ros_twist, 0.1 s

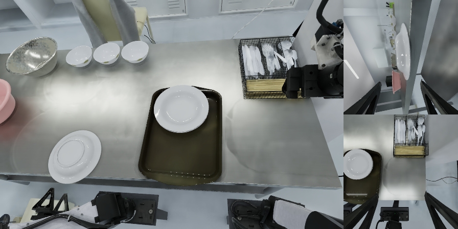R 276 -276 315, 48 0 -88, 0 -100 0, 90. L 32 493 31, 99 8 -14, -14 2 -99, 75. Camera -24 -23 713, 49 15 -86, 7 -99 -13

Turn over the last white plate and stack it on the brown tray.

right_twist: {linear: {x: 0.000, y: 0.000, z: 0.000}, angular: {x: 0.00, y: 0.00, z: 0.00}}
right_gripper: {position: 0.092}
left_twist: {linear: {x: -0.006, y: 0.002, z: 0.001}, angular: {x: 0.05, y: 0.05, z: 0.00}}
left_gripper: {position: 0.075}
